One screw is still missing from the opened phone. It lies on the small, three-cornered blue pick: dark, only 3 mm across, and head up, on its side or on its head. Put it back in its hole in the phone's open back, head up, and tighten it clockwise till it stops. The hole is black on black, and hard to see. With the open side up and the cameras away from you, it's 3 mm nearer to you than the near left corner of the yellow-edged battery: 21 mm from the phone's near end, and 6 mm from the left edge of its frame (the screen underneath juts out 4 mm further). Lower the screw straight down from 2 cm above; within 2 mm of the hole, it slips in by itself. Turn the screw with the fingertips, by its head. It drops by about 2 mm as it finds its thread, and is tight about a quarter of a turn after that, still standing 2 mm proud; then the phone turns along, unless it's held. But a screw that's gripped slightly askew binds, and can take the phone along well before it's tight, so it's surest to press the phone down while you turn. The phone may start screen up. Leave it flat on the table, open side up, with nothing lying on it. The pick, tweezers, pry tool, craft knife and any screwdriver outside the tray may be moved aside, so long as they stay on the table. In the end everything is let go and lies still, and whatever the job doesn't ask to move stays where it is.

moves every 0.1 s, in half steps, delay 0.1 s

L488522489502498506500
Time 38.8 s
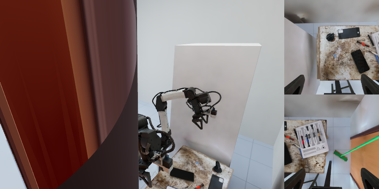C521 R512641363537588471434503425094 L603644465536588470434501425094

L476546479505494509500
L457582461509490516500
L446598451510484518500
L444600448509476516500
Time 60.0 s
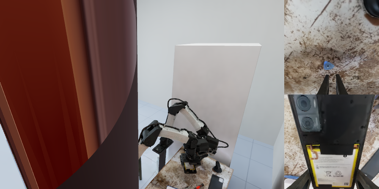C521 R573703433508599510599493492072 L600716460496600499508500400012

R469580495490482522490 L499502508
R473570497495490518490 L498502507
R473560500496494517490 L497502505
R472556501497496518490 L497500503
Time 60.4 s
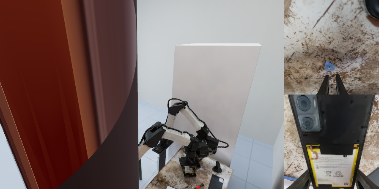C521 R572709432504600505600496501072 L600716461497600501508501400012

R470552502497498518490
R470550502497498518490
R467550502499498520490
R467550502499498520490
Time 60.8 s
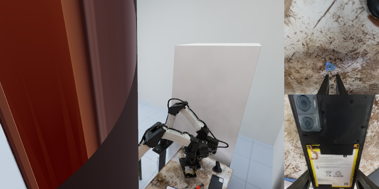C521 R573710432504600505600496502072 L600716461497600501508501400012

R470542502499498517490
R479524503499498511490
R490506504
R496496501
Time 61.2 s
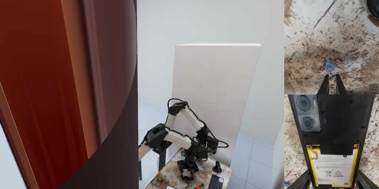C521 R569716432497600504600503502072 L600716461497600501508501400012

R497496500
R496496498
R497496500
R497496500
R497496500
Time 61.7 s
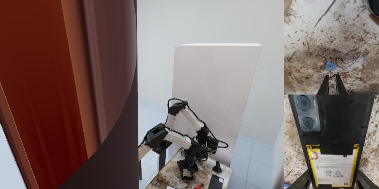C521 R569716432497600504600503503072 L600716461496600502508502400012

R497496500
R497496500
hold
hold
hold
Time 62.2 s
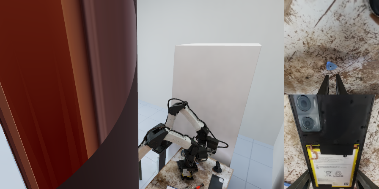C521 R568716432496600504600504503072 L600716461496600502508502400012

hold
R503504500 L501508501
R503510500 L503518503
R503516500499502499490 L503522503
R503522500 L501526501
R501528499 L503522500
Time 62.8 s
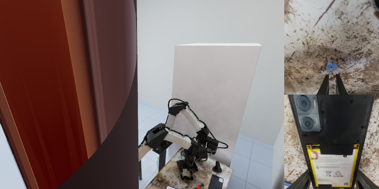C521 R568716432496600504600504503072 L599718462495600503508503400012

R503534500 L507520499
R506534500 L509514498496502496500
R508534501 L509512498
R508532501 L509510498
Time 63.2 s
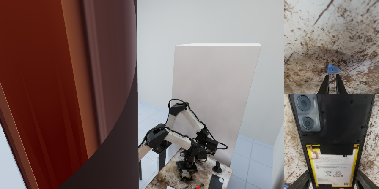C521 R568718432495600504600505503072 L599719462494600503508503400012

R506530500 L507510499
R506526500 L507510499
R506524500 L507510499
R506522500499502499518 L506508500
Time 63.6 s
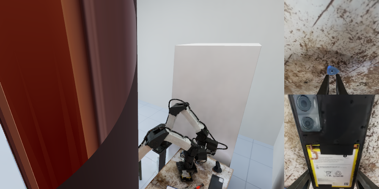C521 R568719432495600504600505503072 L599720462495600503508503400012

R506522500497502500518 L506504498
R506520500497502500516
R503514500
R501510499
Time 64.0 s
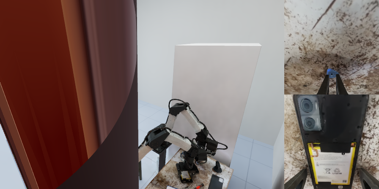C521 R568721432496600504600504503088 L600721462496600502507502400012

R501508499
R501508499
R501506499
R501498499
R501488499
R501468499
R501446499
R496424496497506500495
R491406492497508500495
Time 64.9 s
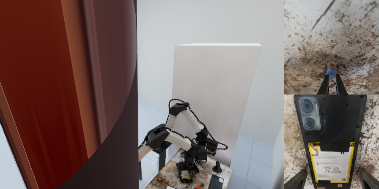C521 R569719433496600504600504503087 L600721462496600501507502400012

R463404477497520500467
R444398464496532498470
R444408461496534496484
R435422454494540500470
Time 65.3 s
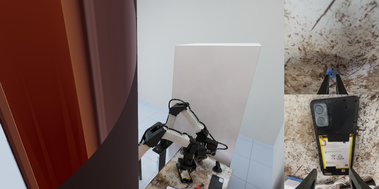C521 R565710432496600503600504496054 L600721462496600501507502400012

R430438445494546500471
R438452451494540502485
R438444451494542500481
R443442454495544497481
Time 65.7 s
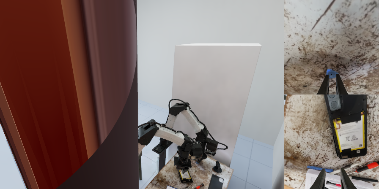C521 R557705426496600502598505481026 L600721462496600501507502400012

R443448460496538498492
R449448460496538498496
R453454465496534498500
R451458466496532498500
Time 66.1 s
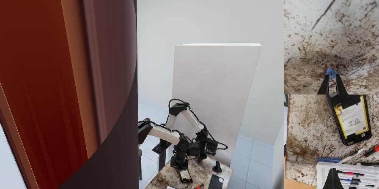C521 R551700421498600501593502463000 L600721462496600501507502400012

R454460469496530498500
R460462474496524498500
R466464477497522500500
R467468478497520500500
